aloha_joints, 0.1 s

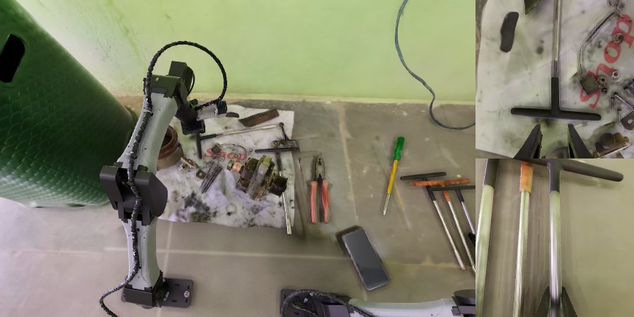R joints -76 144 118 -49 -40 -83, 231 -721 19, 67 -4 -74, 14 -97 18, 10. L joints -4 139 135 -77 13 68, 500 157 94, 13 -24 -96, -95 -30 -5, 28. Camera 148 2 756, 35 4 -93, 8 -100 -1
[-0.069, 2.435, 2.361, -1.352, 0.232, 1.184, 0.30, -1.331, 2.516, 2.060, -0.857, -0.698, -1.453, 0.11]

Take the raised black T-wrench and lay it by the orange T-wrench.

[-0.069, 2.433, 2.360, -1.348, 0.232, 1.186, 0.30, -1.331, 2.516, 2.060, -0.857, -0.698, -1.452, 0.30]
